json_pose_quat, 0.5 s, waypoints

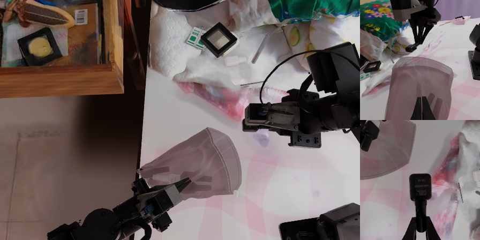R 225 -208 157, 17 38 -91, 98 -18 11, 14. L 140 -13 150, 40 -90 -15, -91 -38 -14, 3. Camera 67 7 815, 29 -4 -96, -15 -99 0
{"right": {"position": [0.225, -0.208, 0.157], "rotation": [0.091, -0.743, -0.634, -0.195], "gripper": 0.014}, "left": {"position": [0.140, -0.013, 0.150], "rotation": [0.316, 0.604, -0.458, 0.570], "gripper": 0.003}}

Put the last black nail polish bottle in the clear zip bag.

{"right": {"position": [0.207, -0.203, 0.155], "rotation": [0.101, -0.755, -0.621, -0.184], "gripper": 0.000}, "left": {"rotation": [0.316, 0.603, -0.458, 0.571], "gripper": 0.000}}
